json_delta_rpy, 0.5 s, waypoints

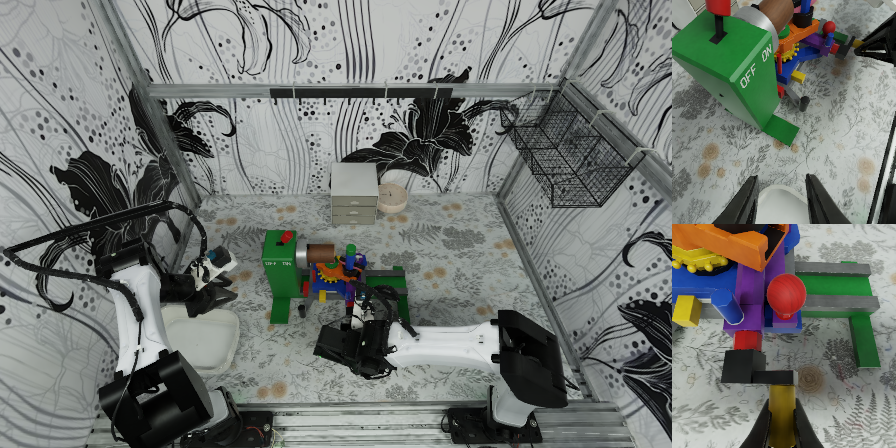R 203 -9 101, 69 -6 -73, -5 -100 4, 15. L 236 298 228, 34 -63 -70, -88 -47 0, 33. Camera -125 60 884, 64 -1 -77, -1 -100 0

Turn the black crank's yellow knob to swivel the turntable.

{"right": {"position": {"x": -0.1, "y": -7.7, "z": -5.9}, "rotation": {"roll": -1.1, "pitch": 0.3, "yaw": -0.4}, "grip": 0.00}, "left": {"position": {"x": 0.0, "y": -0.2, "z": 0.3}, "rotation": {"roll": -0.1, "pitch": 0.0, "yaw": 0.0}, "grip": 0.34}}
